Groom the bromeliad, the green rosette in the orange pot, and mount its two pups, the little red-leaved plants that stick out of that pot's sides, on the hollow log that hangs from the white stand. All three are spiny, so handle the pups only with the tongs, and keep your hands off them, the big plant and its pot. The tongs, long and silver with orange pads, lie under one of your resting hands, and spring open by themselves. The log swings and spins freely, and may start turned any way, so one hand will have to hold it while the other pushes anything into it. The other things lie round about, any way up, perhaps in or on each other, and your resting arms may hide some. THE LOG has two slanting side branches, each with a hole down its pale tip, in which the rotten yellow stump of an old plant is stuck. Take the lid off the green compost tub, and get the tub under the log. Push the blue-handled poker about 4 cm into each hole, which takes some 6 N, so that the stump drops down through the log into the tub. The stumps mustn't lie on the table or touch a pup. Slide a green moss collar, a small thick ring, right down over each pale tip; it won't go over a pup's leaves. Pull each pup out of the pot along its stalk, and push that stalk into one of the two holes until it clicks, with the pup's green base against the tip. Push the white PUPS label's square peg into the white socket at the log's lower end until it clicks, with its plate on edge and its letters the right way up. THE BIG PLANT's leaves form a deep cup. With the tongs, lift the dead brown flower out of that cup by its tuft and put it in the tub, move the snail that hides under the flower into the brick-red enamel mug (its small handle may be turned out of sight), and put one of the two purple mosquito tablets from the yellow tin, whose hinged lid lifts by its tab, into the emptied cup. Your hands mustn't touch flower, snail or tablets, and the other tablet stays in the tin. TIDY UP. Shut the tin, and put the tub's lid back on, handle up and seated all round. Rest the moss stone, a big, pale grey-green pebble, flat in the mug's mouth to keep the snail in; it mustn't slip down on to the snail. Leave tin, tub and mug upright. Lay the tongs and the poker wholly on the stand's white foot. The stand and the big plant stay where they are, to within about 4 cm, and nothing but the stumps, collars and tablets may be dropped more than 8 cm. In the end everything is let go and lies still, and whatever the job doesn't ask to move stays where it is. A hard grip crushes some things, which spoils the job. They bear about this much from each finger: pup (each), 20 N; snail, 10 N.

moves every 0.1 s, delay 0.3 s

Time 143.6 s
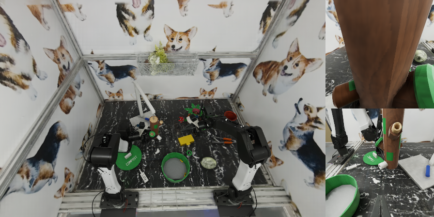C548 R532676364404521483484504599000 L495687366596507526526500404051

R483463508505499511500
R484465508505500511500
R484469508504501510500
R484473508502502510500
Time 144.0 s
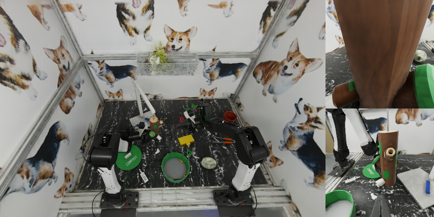C548 R525668366402509481481505598000 L495687366596507526526500404051

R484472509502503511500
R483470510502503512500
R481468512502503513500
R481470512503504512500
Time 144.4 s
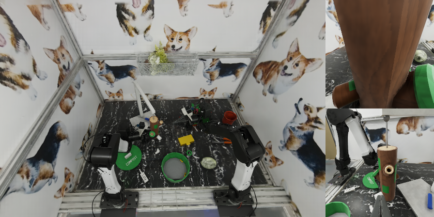C548 R520662367402501478478504598000 L495687366596507526526500404051

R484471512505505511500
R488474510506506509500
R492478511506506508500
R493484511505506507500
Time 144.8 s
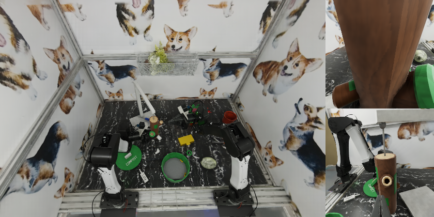C548 R513661368403494475475507597000 L495687366596507526526500404051

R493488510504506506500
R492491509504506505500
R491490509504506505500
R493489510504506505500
